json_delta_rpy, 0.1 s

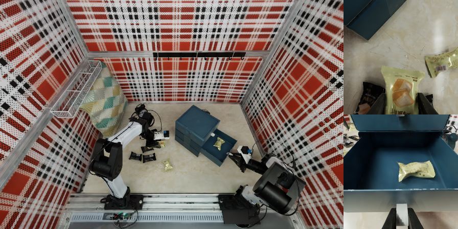R 218 -301 112, 61 70 -37, 75 -66 -1, 13. L 303 129 98, -1 -49 -87, -100 0 1, 39. Camera -120 49 895, 64 0 -77, 0 -100 0

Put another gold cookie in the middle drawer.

{"right": {"grip": 0.00}, "left": {"position": {"x": -1.6, "y": -2.1, "z": 0.7}, "rotation": {"roll": -0.1, "pitch": 0.1, "yaw": 0.4}, "grip": 0.42}}
